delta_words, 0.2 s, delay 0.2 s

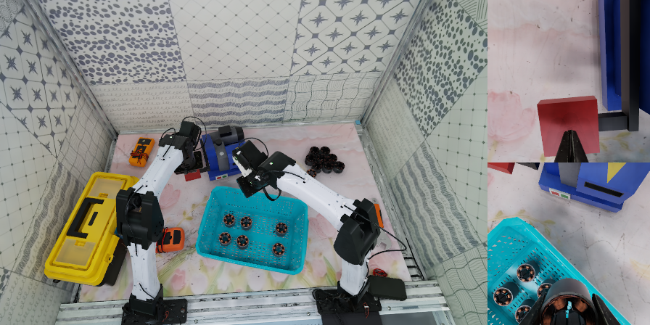R 9 813 453, -22 92 33, 83 1 55, 43. L -210 880 563, -6 96 29, 98 1 19, 2. Camera 995, -1 83 56, 100 1 0

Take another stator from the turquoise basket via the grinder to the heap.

R left 8 down 13 away 67 tipaway 1 cw 11 close 11 L right 0 tipaway 0 close 1
